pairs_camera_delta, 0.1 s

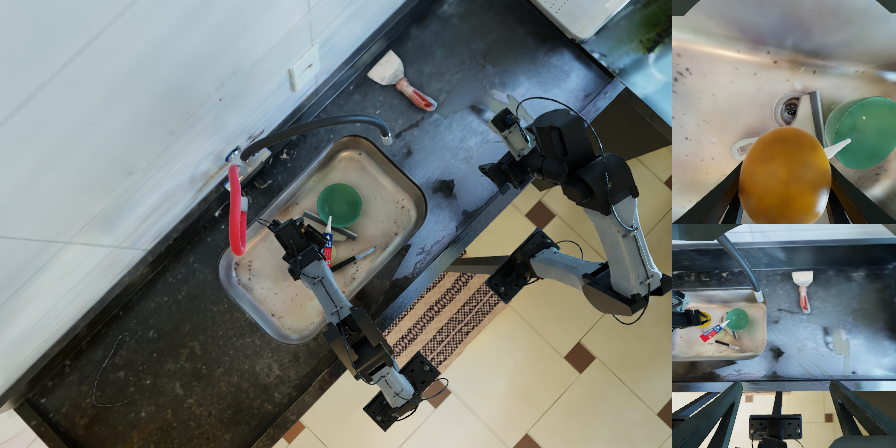R 332 -143 942, -36 -28 89, 71 -70 7, 92. L -86 56 1291, -8 -15 99, 61 -79 -7, 70. Camera 1409, 0 -9 -100

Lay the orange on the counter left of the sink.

R: position x=+0 y=+0 z=+0 | L: position x=-7 y=-7 z=-27 rotation rx=+2.4 ry=-1.8 rz=+0.2 grip=-41
